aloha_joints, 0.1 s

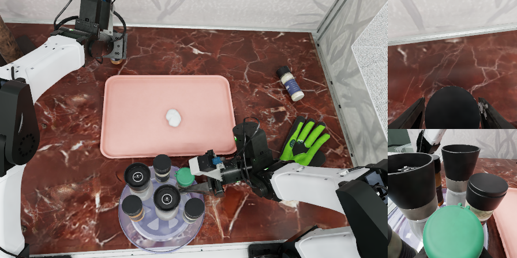R joints 26 88 22 23 -65 -41, 177 -47 79, -12 95 -29, 99 13 1, 36. L joints -17 133 108 -20 -7 -6, 596 144 79, 70 -9 -71, -13 -99 0, 66. Camera 7 -1 711, 43 -11 -89, -6 -99 10
[-0.301, 2.323, 1.882, -0.353, -0.120, -0.111, 0.71, 0.456, 1.545, 0.381, 0.408, -1.129, -0.713, 0.39]

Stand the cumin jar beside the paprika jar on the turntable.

[-0.297, 2.357, 1.906, -0.340, -0.105, -0.095, 0.71, 0.448, 1.548, 0.381, 0.412, -1.139, -0.712, 0.55]
